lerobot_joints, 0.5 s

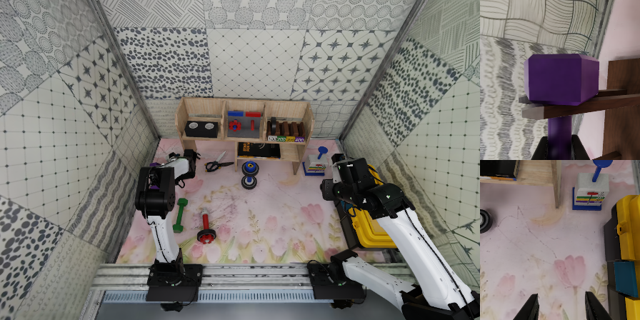R joints 19 54 69 -67 12 15, 238 -255 275, 61 0 -79, 1 -100 1, 42. L joints -2 114 74 -41 -68 -3, 383 449 111, 9 92 -37, 15 -38 -91, 20. Camera -122 72 881, 62 -1 -78, 0 -100 1
{"right_j1.pos": 19.4, "right_j2.pos": 54.5, "right_j3.pos": 68.6, "right_j4.pos": -67.3, "right_j5.pos": 12.2, "right_j6.pos": 15.3, "right_grip.pos": 46, "left_j1.pos": -2.1, "left_j2.pos": 114.4, "left_j3.pos": 73.8, "left_j4.pos": -41.4, "left_j5.pos": -68.4, "left_j6.pos": -3.0, "left_grip.pos": 22}

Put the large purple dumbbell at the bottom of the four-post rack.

{"right_j1.pos": 19.4, "right_j2.pos": 54.5, "right_j3.pos": 68.6, "right_j4.pos": -67.3, "right_j5.pos": 12.2, "right_j6.pos": 15.3, "right_grip.pos": 47, "left_j1.pos": -2.0, "left_j2.pos": 121.7, "left_j3.pos": 71.6, "left_j4.pos": -33.7, "left_j5.pos": -67.8, "left_j6.pos": -3.4, "left_grip.pos": 0}
